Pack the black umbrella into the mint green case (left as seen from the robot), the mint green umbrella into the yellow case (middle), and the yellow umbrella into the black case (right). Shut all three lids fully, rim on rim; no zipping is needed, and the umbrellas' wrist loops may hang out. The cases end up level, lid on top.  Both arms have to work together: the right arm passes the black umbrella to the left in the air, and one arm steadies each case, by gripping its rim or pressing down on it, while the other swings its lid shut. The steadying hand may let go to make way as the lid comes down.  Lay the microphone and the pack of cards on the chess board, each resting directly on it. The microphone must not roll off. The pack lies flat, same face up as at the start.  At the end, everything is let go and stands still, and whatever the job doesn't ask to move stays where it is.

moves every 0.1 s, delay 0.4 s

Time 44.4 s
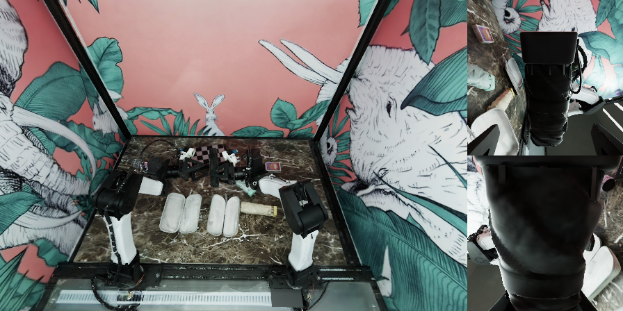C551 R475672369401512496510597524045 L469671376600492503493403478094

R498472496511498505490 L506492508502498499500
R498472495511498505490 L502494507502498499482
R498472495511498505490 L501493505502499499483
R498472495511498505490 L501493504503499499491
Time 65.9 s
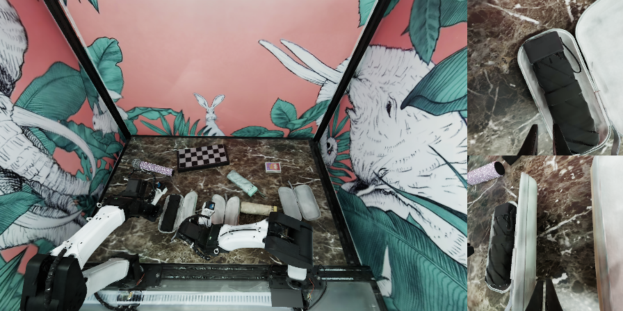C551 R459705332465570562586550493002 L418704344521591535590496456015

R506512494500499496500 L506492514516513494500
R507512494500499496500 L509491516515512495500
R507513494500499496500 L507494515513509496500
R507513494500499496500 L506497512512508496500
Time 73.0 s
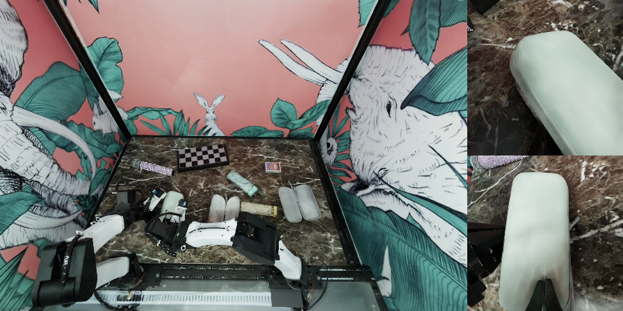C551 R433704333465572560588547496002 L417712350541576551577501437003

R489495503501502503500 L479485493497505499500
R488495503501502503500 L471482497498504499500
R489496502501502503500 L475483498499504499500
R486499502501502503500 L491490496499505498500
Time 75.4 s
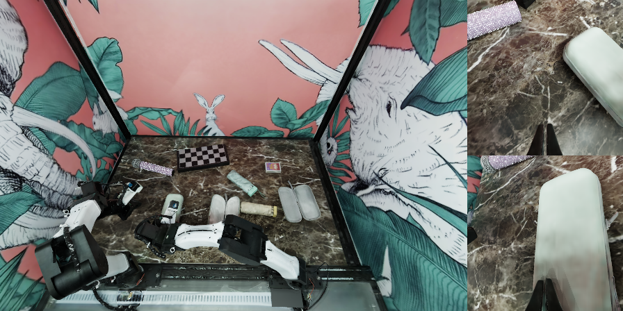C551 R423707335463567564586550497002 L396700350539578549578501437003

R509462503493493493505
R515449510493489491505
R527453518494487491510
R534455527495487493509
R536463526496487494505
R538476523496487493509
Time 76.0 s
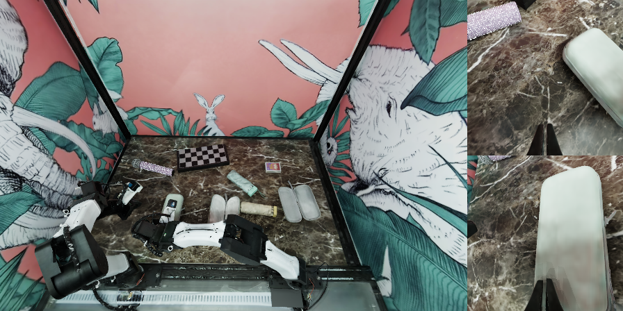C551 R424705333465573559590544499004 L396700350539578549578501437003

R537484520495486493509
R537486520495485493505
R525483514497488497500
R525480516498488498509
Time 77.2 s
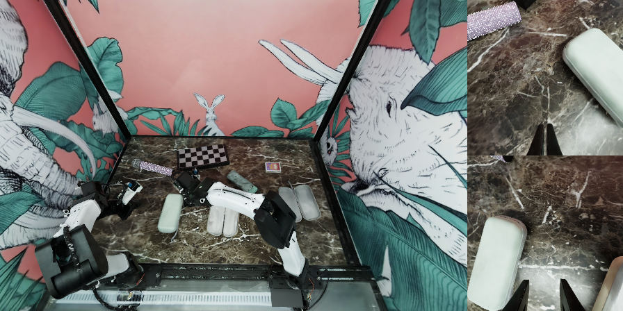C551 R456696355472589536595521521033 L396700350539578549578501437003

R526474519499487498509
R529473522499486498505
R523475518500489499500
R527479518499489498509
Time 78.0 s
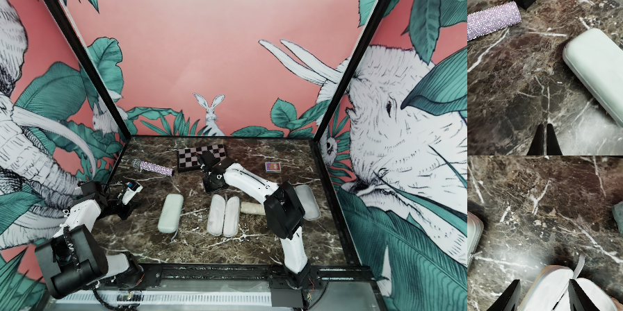C551 R476694367479595524592511538050 L396700350539578549578501437003

R531497515495488494509
R533495519495486493505
R526493515496490496500
R530494516495489495509
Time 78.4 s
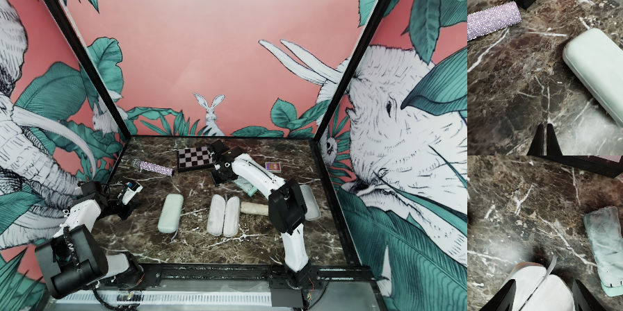C551 R485690374481596520588507547059 L396700350539578549578501437003

R532496515494488494509
R533496517494487493505
R533507514492486492500
R530514510491486491500
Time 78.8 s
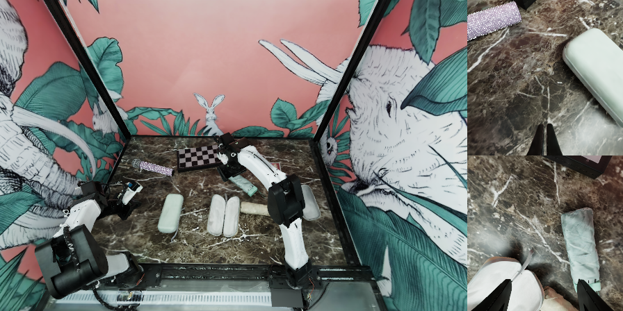C551 R495690380486598515584503555068 L396700350539578549578501437003

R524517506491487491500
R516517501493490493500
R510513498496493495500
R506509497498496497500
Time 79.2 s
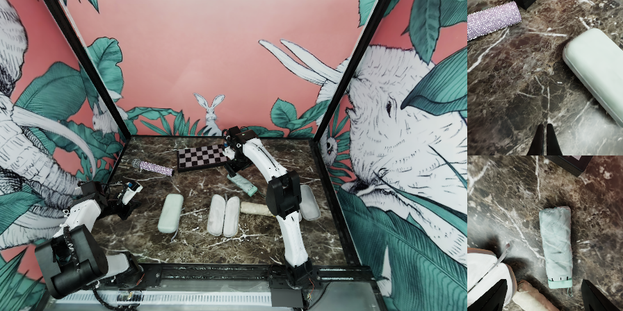C551 R504691387492599509577501564074 L396700350539578549578501437003

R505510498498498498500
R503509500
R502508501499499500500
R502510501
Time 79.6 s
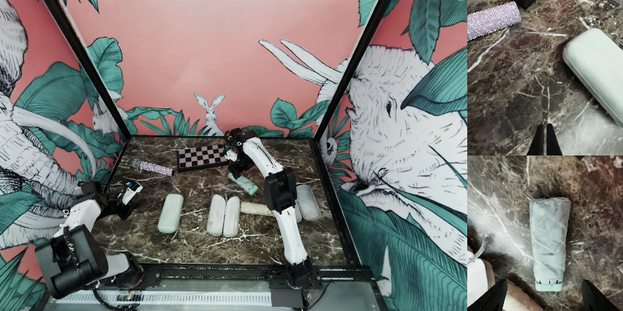C551 R508698389498600502570500571074 L396700350539578549578501437003

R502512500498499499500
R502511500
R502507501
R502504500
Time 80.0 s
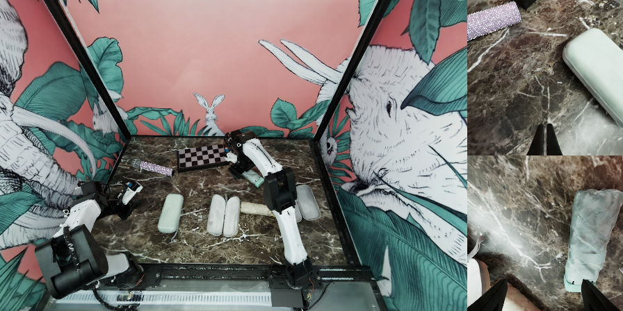C551 R508700388500600502569499572074 L396700350539578549578501437003

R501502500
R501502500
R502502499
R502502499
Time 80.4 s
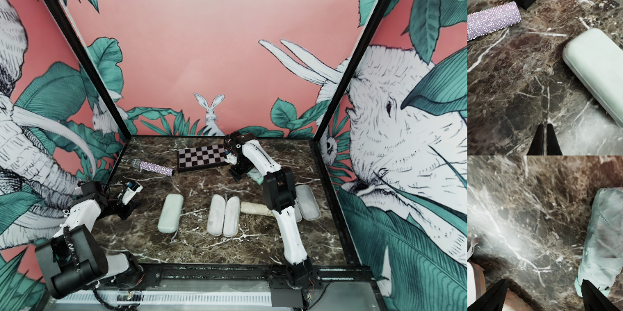C551 R509703388500600501568499573074 L396700350539578549578501437003

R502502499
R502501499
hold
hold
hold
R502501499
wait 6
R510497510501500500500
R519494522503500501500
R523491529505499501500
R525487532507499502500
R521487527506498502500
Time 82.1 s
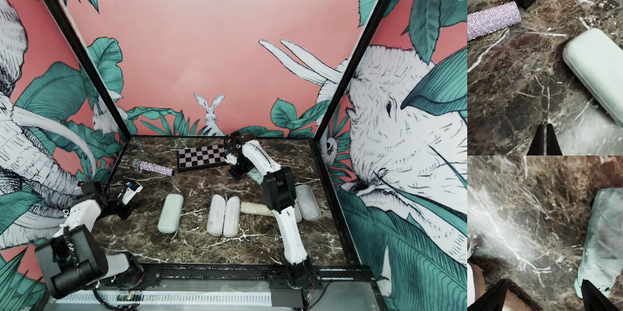C551 R509703388500600500568499573074 L396700350539578549578501437003

R516488523506498501500
R511490519505498501500
R508492514503498501500
R506496511
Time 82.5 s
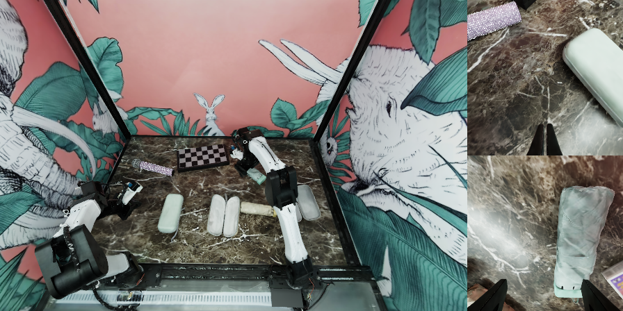C551 R517702396499600504569498572074 L396700350539578549578501437003

R504500508
R504503506500499500500
R503504507
R502504507
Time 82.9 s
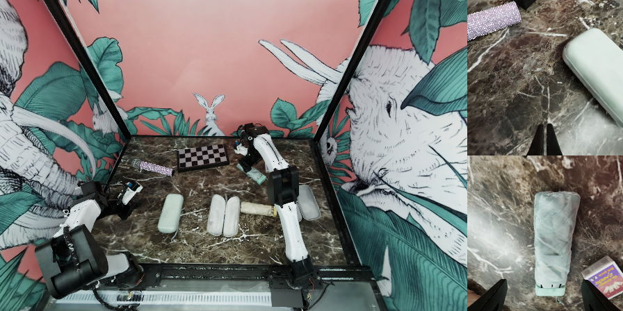C551 R520701402498600508568496573074 L396700350539578549578501437003

R503503506
R502499506
R501498506
R500498505
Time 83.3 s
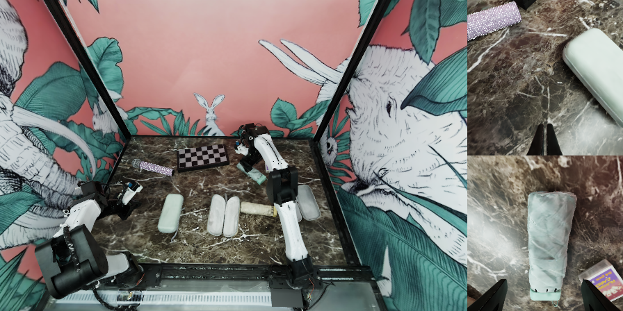C551 R521703403499600506567496574074 L396700350539578549578501437003

R500498505
R500498505
R500497505
R500497505
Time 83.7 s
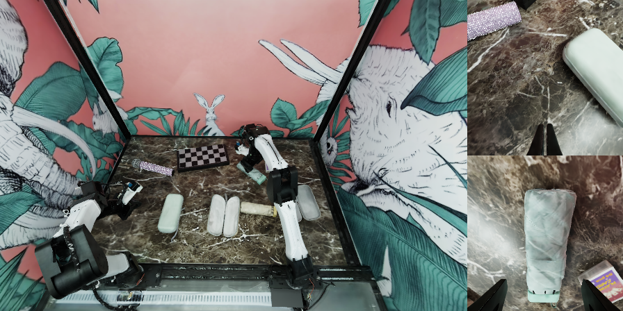C551 R522704403499600506567496574074 L396700350539578549578501437003

R500497505
R500497504
R500497505
R500497505
R500497505
R500497505
R500497505
R499497505
R500497505
R500497505
R500497505
R499497505
R500497505
R499497505
R499497505
R499497505
R499497505
R499497505
R500497505
R499512505498502500500
R499527506495503499500
R499528505495503499500
R501529500496503499500
R501523499498503500500
R500515503502503501500
R498507508505502502500
R498503508505502502500
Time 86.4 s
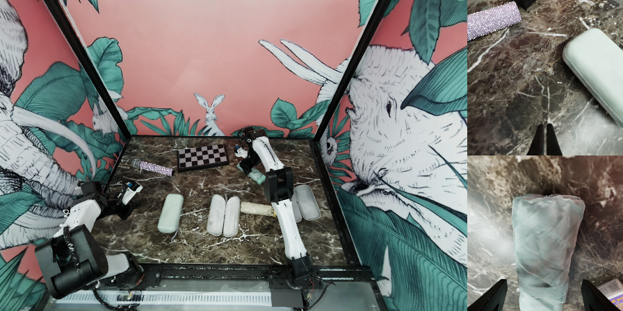C551 R522713405501600500567499574074 L396700350539578549578501437003

R499503508504502501500
R499503508503502501500
R499503508503502501500
R498503508503502501500
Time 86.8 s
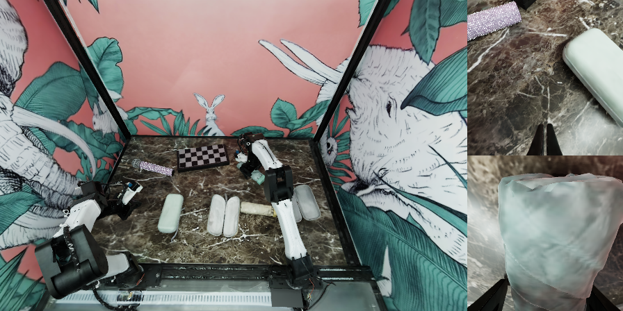C551 R523719403502600497568501574074 L396700350539578549578501437003

R499503508503502501478
R499503508503502501478
R499503507503502501488
R499502504
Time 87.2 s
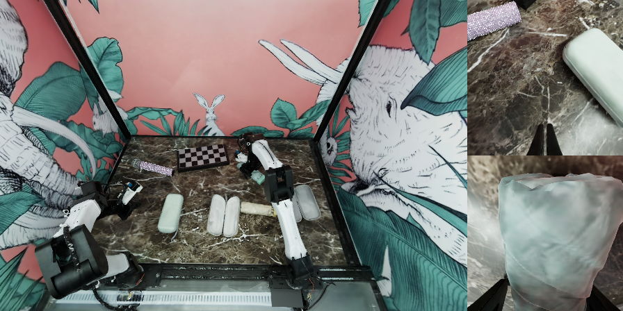C551 R523719403502600497568501574074 L396700350539578549578501437003

R499502504
R499502503
R499503503501502501479
R499502503501502501479
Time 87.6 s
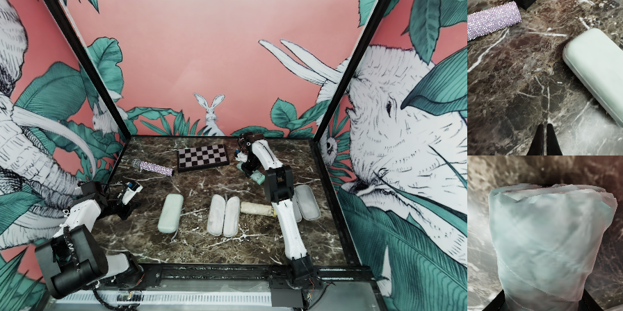C551 R522719404501600499568500574053 L396700350539578549578501437003

R499502503501502501485
R499502503501502501487
R499502503501502501487
R499502503501502501487
R499500503
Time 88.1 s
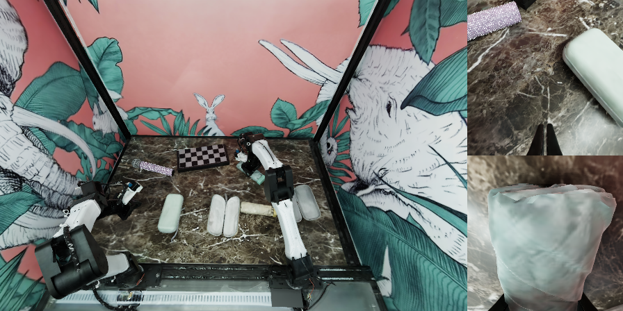C551 R522719404501600499568500573046 L396700350539578549578501437003

R499497502
R499474501505502502490
R497450500508502503490
R488440483506507506490
R479431469504511508490
R474433462503514510490
R467441463503514511490
R466453463501514511490
R474465474501511510490
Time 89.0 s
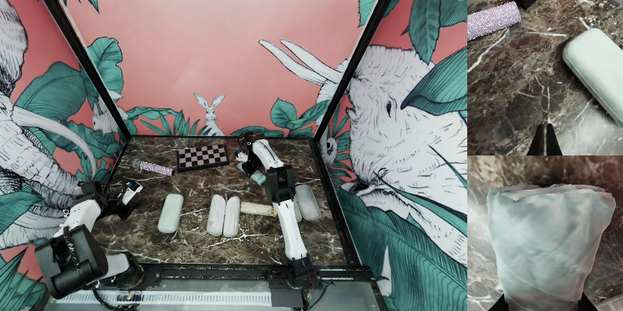C551 R523717402501600498569500572046 L396700350539578549578501437003

R476466475501512510490
R476464473502513510490
R473459467501513511490
R474459475503510510490
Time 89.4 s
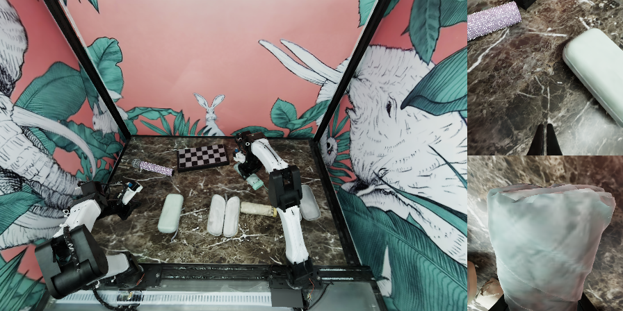C551 R516704389495600496577506563046 L396700350539578549578501437003

R473459475503511511490
R474462471502512511490
R474462464500513511490
R476464472501511510490
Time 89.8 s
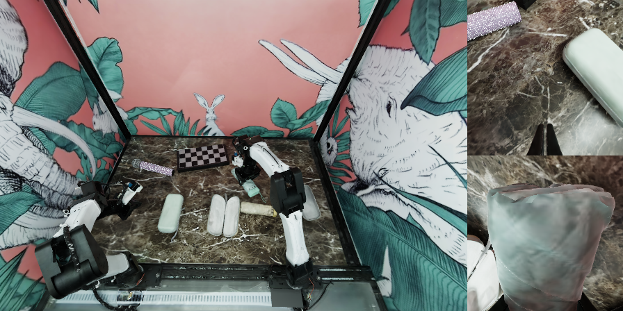C551 R512702379491599490584513553046 L396700350539578549578501437003

R474463473501511511490
R474464471501512511490
R473464464499513511490
R476465471500511511490
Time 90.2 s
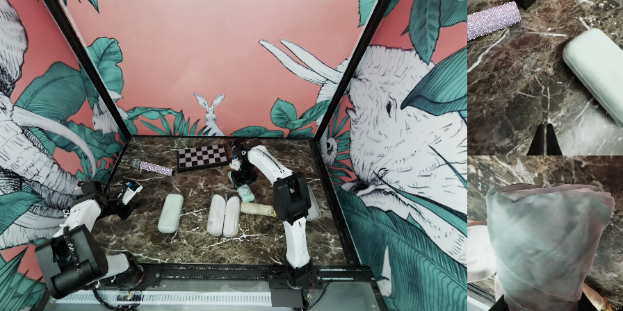C551 R506696369485598489588519544046 L396700350539578549578501437003

R475465471500512512490
R475467469499513512490
R473468463498514512490
R470474461497516515490
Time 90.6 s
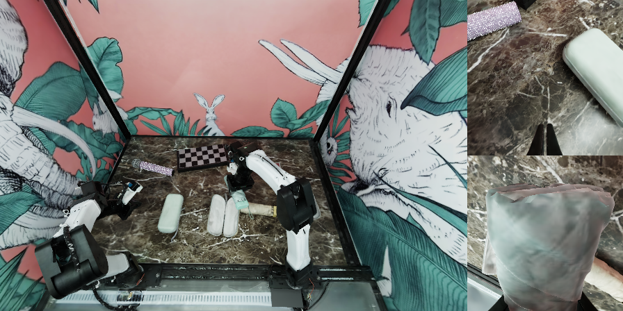C551 R499691358478597487591525533046 L396700350539578549578501437003

R470483463497519516490
R477500477497519516490
R480509491498517516490
R482511503500514515490
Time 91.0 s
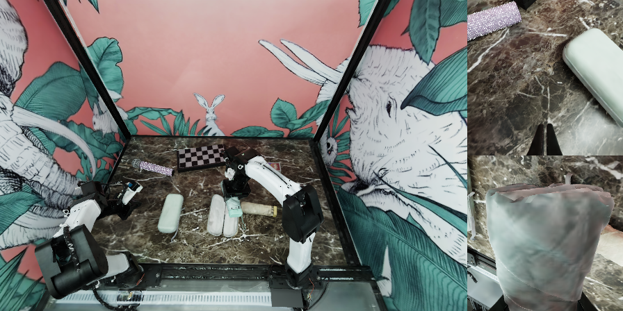C551 R494687347472595485593531521046 L396700350539578549578501437003

R482506508502512515490
R482498510504508514490
R483494511505506513490
R486491511506504512490
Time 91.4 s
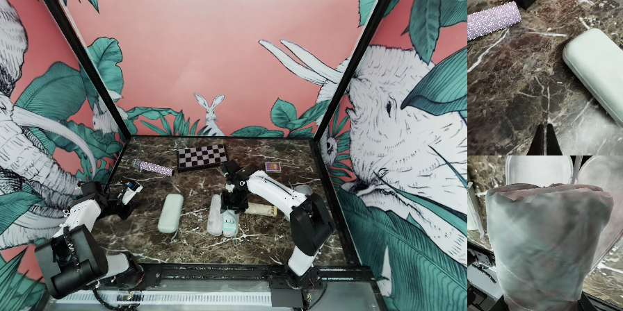C551 R491692337465592482593537504046 L396700350539578549578501437003

R488491509505503510490
R489491508505502509490
R489491507505501509490
R490492507504501508490
